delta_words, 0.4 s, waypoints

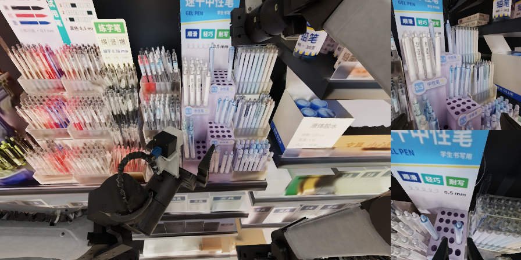R 107 131 461, -17 48 86, 98 -1 20, 21. L -1 295 273, 48 -20 85, 87 2 -49, 93. Camera 544, 1 69 72, 100 -2 0

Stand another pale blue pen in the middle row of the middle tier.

R left 2 down 7 away 22 ccw 1 tipright 1 open 1 L right 0
